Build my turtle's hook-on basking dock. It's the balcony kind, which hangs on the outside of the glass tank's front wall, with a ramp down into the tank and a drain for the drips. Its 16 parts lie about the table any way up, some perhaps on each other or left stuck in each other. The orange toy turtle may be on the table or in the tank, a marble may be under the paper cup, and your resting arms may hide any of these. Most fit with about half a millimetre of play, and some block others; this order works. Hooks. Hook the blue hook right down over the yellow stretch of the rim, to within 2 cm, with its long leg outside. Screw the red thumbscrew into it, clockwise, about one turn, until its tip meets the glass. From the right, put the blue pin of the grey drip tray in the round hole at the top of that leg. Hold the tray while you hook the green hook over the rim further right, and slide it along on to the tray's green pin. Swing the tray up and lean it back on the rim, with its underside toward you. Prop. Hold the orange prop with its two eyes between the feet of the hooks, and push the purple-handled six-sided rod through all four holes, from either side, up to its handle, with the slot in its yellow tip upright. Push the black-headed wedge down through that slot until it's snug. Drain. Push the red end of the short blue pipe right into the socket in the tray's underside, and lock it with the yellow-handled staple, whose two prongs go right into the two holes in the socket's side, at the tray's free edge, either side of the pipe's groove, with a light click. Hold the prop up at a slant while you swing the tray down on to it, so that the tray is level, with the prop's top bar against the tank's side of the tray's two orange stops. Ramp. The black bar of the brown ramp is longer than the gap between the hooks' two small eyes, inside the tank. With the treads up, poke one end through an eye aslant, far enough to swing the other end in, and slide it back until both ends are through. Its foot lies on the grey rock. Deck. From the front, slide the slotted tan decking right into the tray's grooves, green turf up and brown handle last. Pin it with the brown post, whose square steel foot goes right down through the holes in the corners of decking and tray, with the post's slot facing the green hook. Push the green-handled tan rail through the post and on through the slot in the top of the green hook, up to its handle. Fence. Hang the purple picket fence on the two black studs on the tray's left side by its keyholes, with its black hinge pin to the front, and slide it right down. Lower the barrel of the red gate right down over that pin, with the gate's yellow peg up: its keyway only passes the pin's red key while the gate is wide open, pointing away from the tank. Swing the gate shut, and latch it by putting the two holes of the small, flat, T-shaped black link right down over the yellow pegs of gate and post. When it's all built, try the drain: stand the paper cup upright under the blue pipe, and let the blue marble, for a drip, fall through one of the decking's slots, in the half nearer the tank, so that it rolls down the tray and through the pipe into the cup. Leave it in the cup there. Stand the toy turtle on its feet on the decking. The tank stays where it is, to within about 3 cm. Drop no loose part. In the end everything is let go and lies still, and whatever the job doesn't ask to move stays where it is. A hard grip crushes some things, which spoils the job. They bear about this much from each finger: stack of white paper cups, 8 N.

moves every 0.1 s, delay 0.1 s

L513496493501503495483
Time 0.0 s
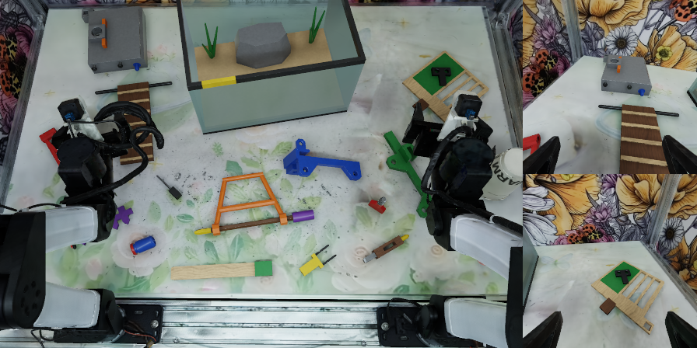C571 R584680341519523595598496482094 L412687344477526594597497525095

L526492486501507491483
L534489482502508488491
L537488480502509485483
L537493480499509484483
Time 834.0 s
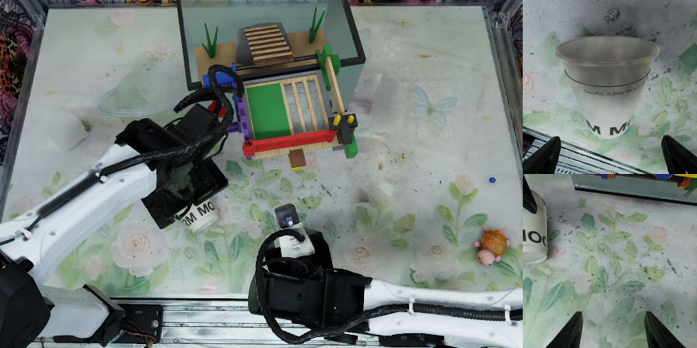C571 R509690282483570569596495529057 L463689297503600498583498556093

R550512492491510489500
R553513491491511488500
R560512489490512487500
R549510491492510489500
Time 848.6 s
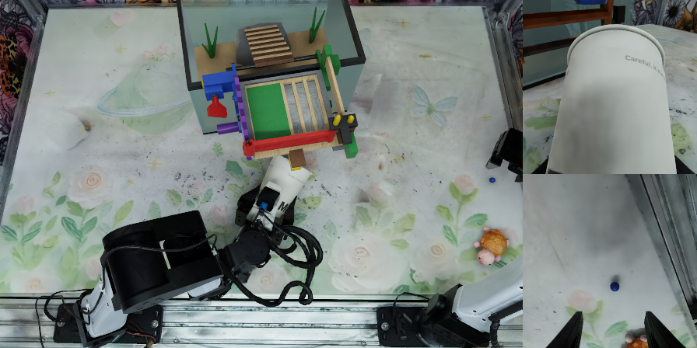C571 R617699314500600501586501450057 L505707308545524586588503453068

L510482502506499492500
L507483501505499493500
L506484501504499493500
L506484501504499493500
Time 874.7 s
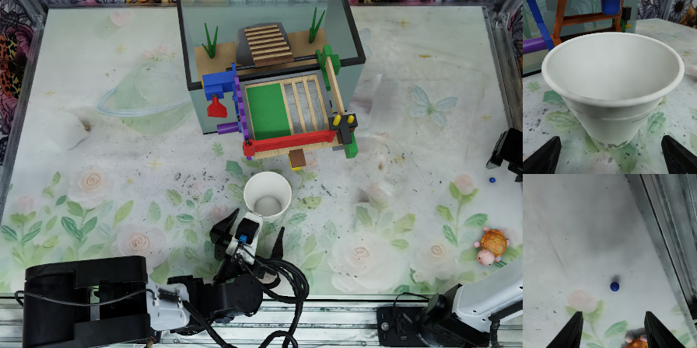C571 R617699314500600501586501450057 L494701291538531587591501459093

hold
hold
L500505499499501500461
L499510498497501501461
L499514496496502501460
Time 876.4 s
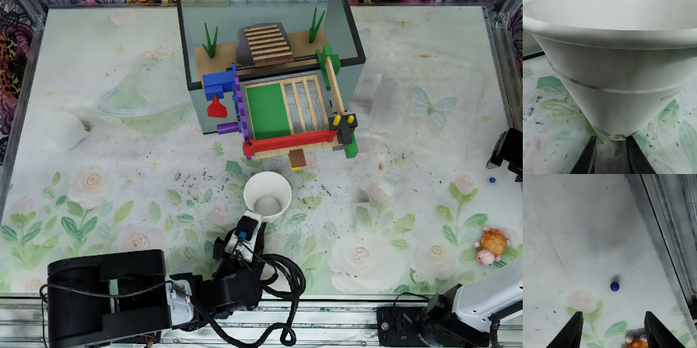C571 R617699314500600501586501450057 L493708292538537585591501459028

L509502502499503499500
L508502501
L508502501
L507502501
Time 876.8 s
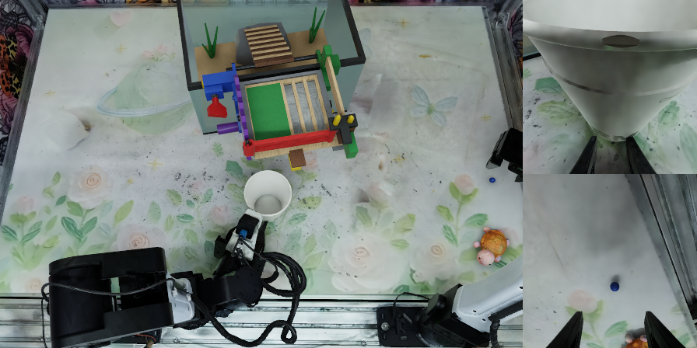C571 R617699314500600501586501450057 L493708293539537584591501458028

L506502501
L504501500
L503500500
hold
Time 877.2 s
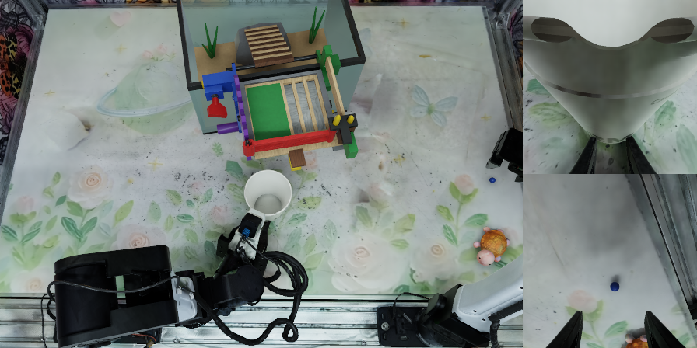C571 R617699314500600501586501450057 L495709293540537584590500456028

hold
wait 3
L500500502
L500500504
L501500505
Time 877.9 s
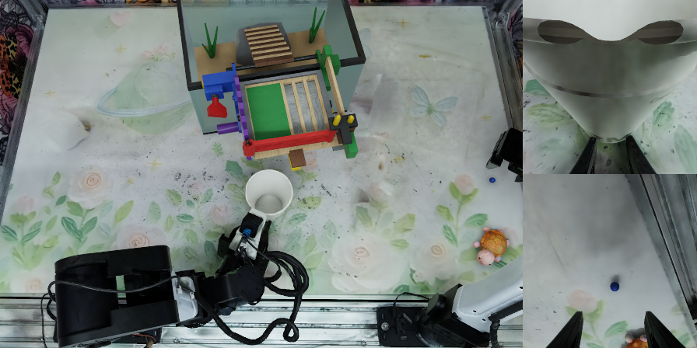C571 R617699314500600501586501450057 L495709293540537584590500457028

L502500505
L503500505
L503501505
L503501503
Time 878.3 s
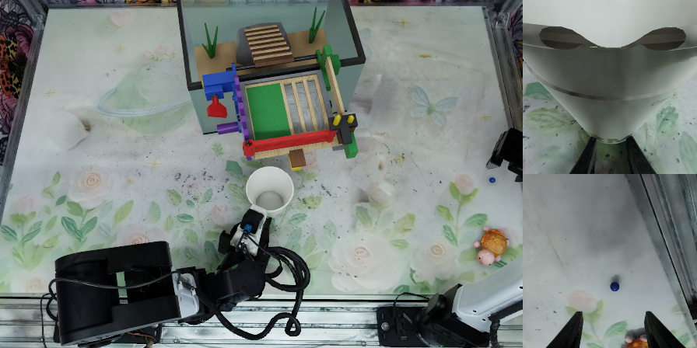C571 R617699314500600501586501450057 L496708295540537584590500457028

L502501501
hold
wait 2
L502500503
L503500507
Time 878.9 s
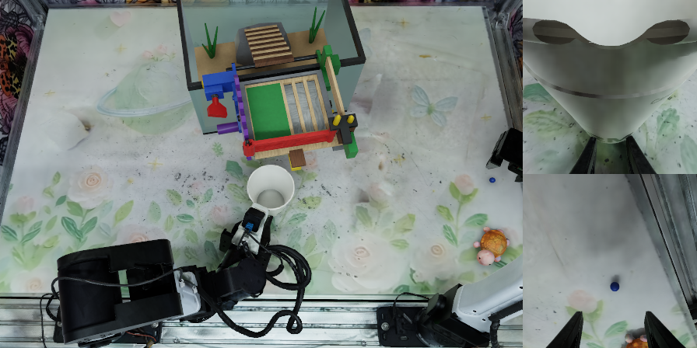C571 R617699314500600501586501450057 L496709295540537584590500457028

L505500510
L505499511
L506500510
L506500510
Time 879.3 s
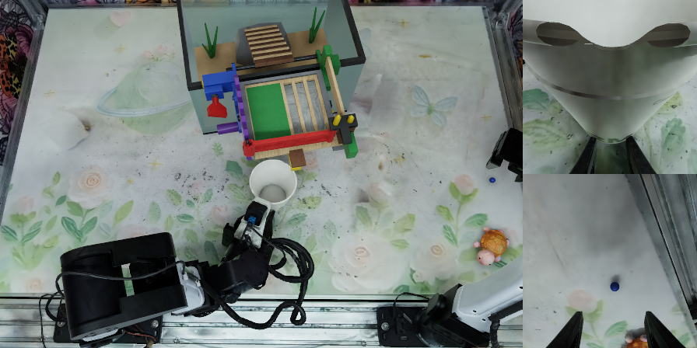C571 R617699314500600501586501450057 L497708299540537584590500457028

L506501509
L506500509
L505500510
L506500510
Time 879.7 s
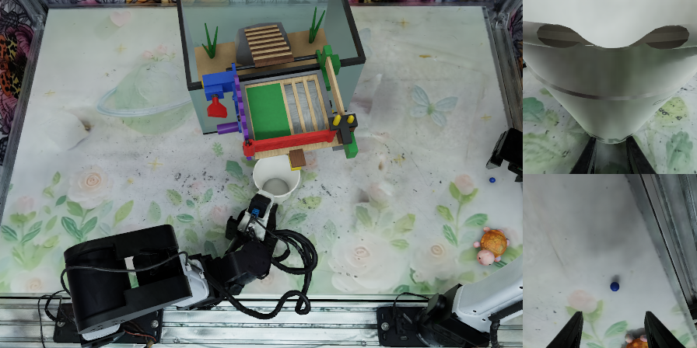C571 R617699314500600501586501450057 L499708302540537584590500457028

L506500510
L506501509
L505501509501501501500
L505502510
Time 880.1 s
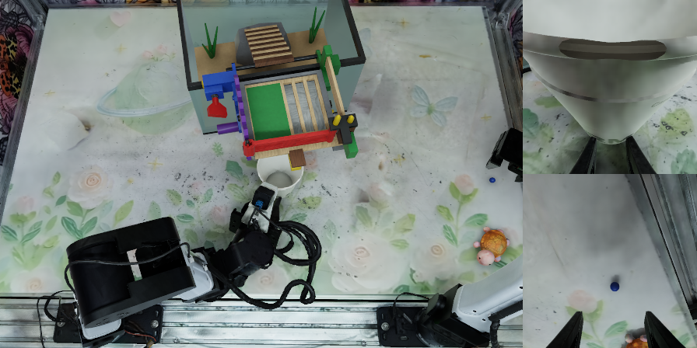C571 R617699314500600501586501450057 L501708306540537584590500457028

L505501510
L506499510
L506499510
L506500510
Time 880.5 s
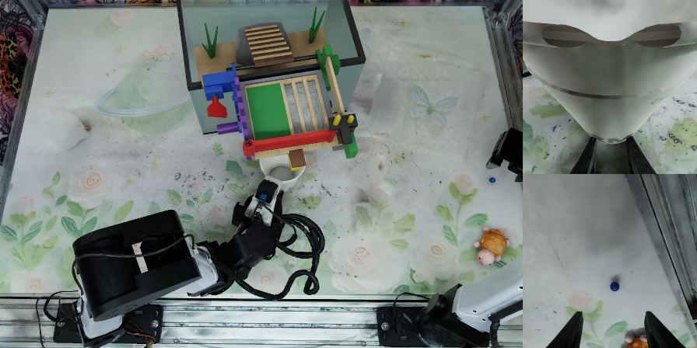C571 R617699314500600501586501450057 L502708309540536584590501457028

L504501507
L504501506
L504501505
L504502506
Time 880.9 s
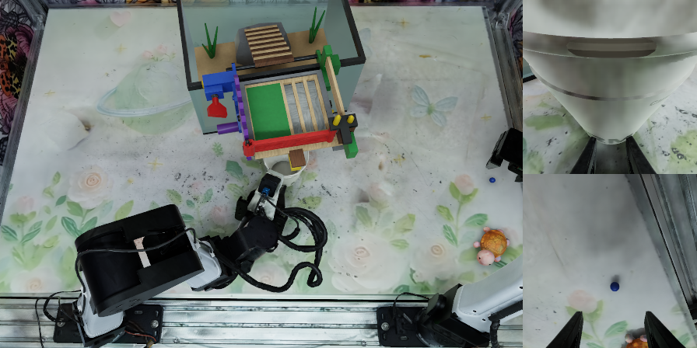C571 R617699314500600501586501450057 L504708312540536584590500457028

L503502506
L503503506
L503503506
L502504504
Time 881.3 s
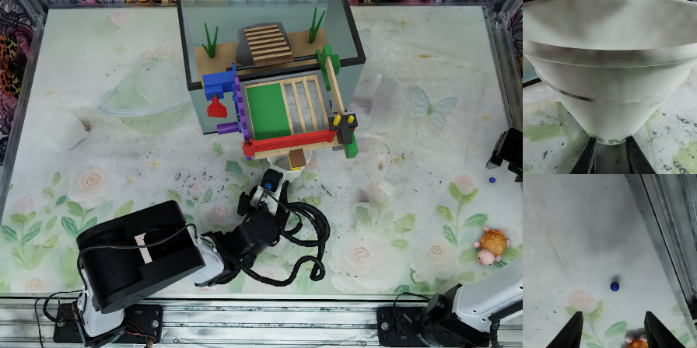C571 R617699314500600501586501450057 L505707314540535584590500457028

L500505501
L499505499
L499505499
L499505499
L499505499
L499504499
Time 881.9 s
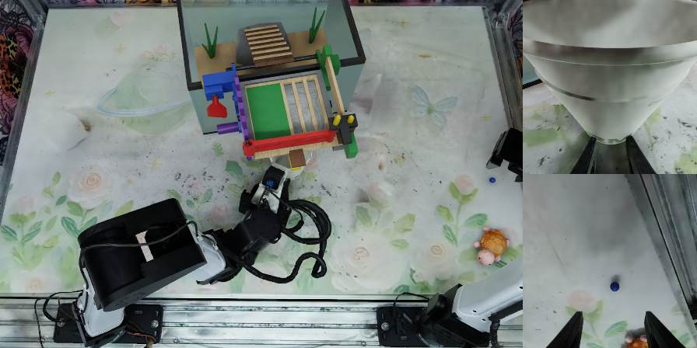C571 R617699314500600501586501450057 L505708314540536584590500457028

L499502500
hold
hold
hold
